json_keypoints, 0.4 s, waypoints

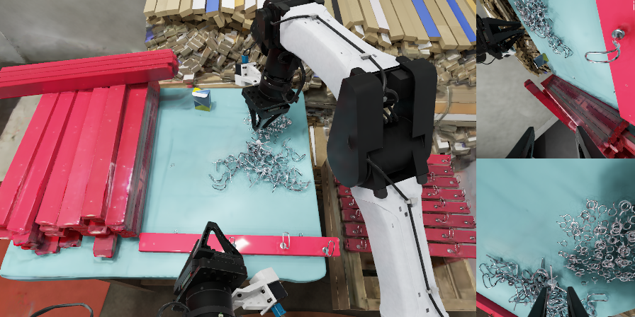R 427 -39 53, -17 19 -97, 48 -84 -25, 21. L 158 56 129, 89 13 -43, -44 46 -77, 42. Camera 56 5 569, 48 1 -88, 1 -100 0
{"right": {"points": [447.2, -61.9, 169.0, 416.7, -21.4, 58.2, 436.6, -56.1, 47.8]}, "left": {"points": [50.9, 39.8, 180.2, 144.7, 70.0, 105.0, 171.9, 41.6, 153.0]}}

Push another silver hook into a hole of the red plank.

{"right": {"points": [444.9, -62.0, 170.1, 410.6, -19.6, 61.3, 430.9, -53.1, 49.6]}, "left": {"points": [52.4, 33.4, 191.9, 147.8, 58.0, 116.7, 174.1, 36.0, 168.4]}}
